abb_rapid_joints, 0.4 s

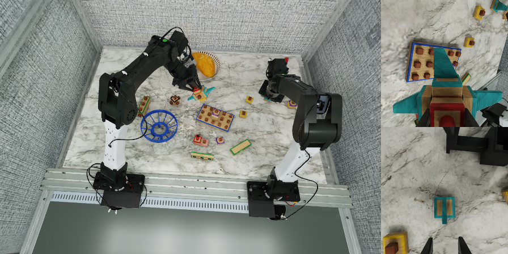R joints 2 104 69 -28 14 27, 425 -325 77, 44 -23 -87, -46 -89 0, 24. L joints -25 120 113 -68 36 -26, 369 18 173, -8 -61 -79, -4 -78 62, 31. Camera -173 11 865, 46 3 -89, 6 -100 0
T_ROB_R: MoveAbsJ [2.1,104.2,68.7,-28.4,13.7,26.9], vmax, fine, tool0;
T_ROB_R: g_MoveTo 24.1;
T_ROB_L: MoveAbsJ [-25.1,120.4,112.6,-67.9,36.2,-26.3], vmax, fine, tool0;
T_ROB_L: g_MoveTo 30.8;

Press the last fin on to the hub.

T_ROB_R: MoveAbsJ [1.6,106.2,69.0,-26.6,13.5,26.2], vmax, fine, tool0;
T_ROB_R: g_MoveTo 24.5;
T_ROB_L: MoveAbsJ [-25.1,120.4,112.6,-68.1,36.0,-26.2], vmax, fine, tool0;
T_ROB_L: g_MoveTo 0.0;
